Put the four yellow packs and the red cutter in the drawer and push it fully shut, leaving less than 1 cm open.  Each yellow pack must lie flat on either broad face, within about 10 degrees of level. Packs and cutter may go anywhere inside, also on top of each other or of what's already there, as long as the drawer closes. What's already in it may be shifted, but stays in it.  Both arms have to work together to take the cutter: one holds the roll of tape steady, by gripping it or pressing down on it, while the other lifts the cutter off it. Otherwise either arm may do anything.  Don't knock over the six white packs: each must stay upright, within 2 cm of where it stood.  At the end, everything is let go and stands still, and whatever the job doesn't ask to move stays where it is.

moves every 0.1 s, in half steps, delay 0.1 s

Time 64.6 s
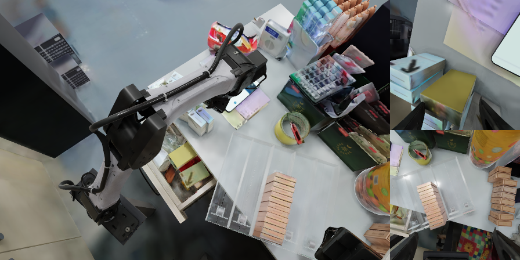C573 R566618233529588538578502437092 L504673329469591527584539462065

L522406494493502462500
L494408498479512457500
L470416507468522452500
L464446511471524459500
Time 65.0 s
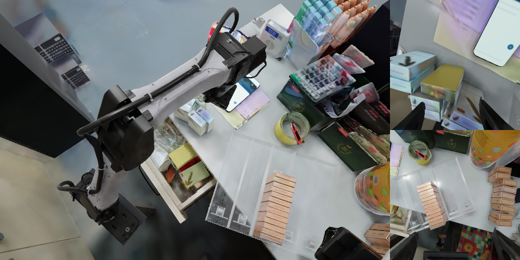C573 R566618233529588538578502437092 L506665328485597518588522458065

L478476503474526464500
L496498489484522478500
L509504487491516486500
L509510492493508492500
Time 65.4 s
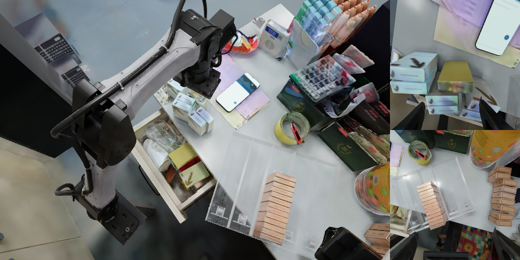C573 R566618233529588538578502437092 L501663330500600506586503449065

L505518496494504498500
L501514498
L500512500
L499510502
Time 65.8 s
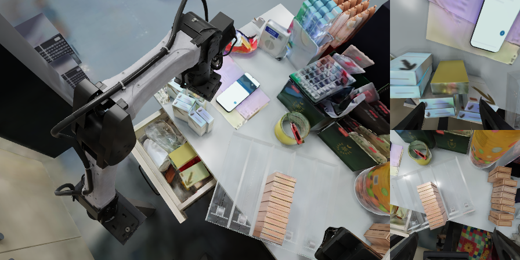C573 R566618233529588538578502437092 L501664329502600503585500447065

L500510503
L500508503
L500508503
L500508503
L500508503
L500508503
L500508503
L500508503
L500508503
L500508503
L499506502
hold
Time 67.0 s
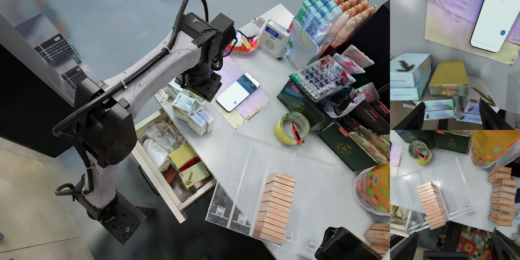C573 R566618233529588538578502437092 L502665329502600502585500447065

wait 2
L504496511501498498500
L510494520504498495500
L507516518498498499500
L503534512497498500500
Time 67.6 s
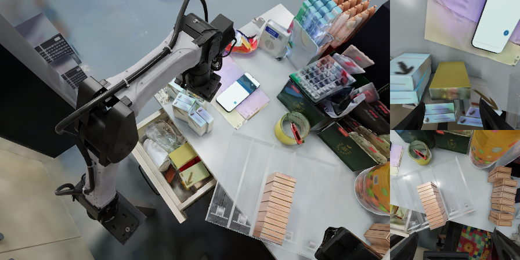C573 R566618233529588538578502437092 L501667329501600501585500447065

L503536510
L499538502
L496530495
L496522495
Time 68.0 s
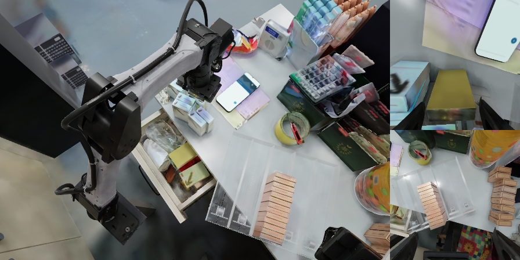C573 R566618233529588538578502437092 L502673331501600501585499448065

L498512496
L500506497
L500504497
L498502499
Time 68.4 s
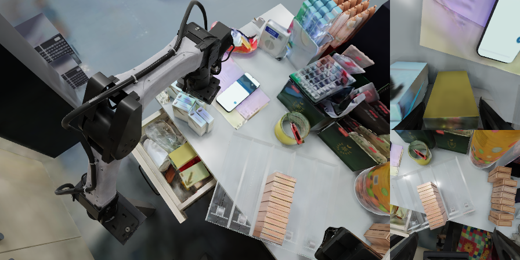C573 R566618233529588538578502437092 L502675331501600501585499448065

hold
L498502499499500502495
L500502497499500502495
L498502499499500502494
L498500499499500502494
L498500499499500502494
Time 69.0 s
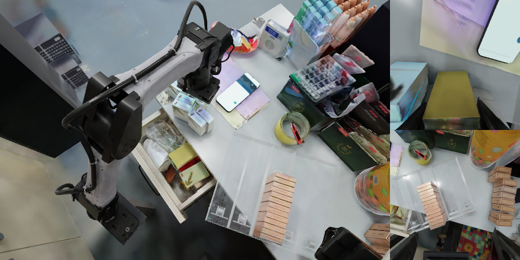C573 R566618233529588538578502437092 L502675331501600500585499448058

L498500499499500502494
L500500500500500500494
L498500499500500500495
L498500499499500502507
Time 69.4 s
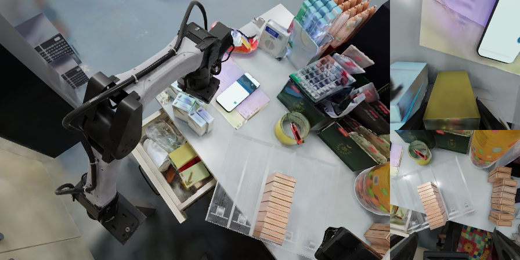C573 R566618233529588538578502437092 L502675331501600500585499448055

hold
hold
L507484508502500497500
L514466515506500495500
L516446519506500495500
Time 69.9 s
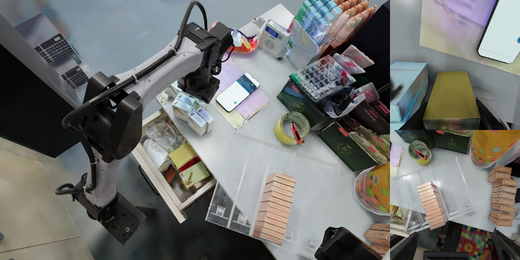C573 R566618233529588538578502437092 L502675331501600500585499448055

L515428521506500495500
L513376519517500487500
L511334516527500480500
L503326492535504476500
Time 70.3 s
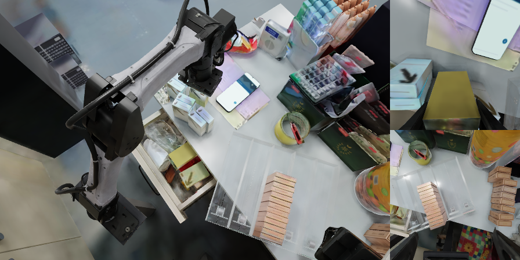C573 R566618233529588538578502437092 L503664332502600502585499448055

L494328471538508476500
L486368415536520474500
L483416371533532475500
L483462338528542479500
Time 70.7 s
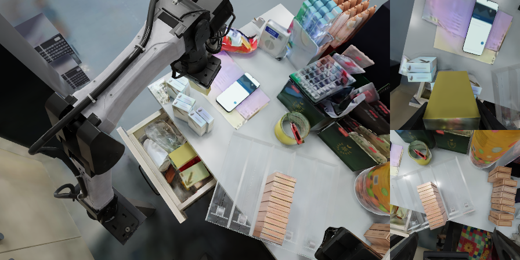C573 R566618233529588538578502437092 L502645327515598516583497444055

L482482335526544482500
L480492339523542482500
L482494343523542482500
L478510355524538481500
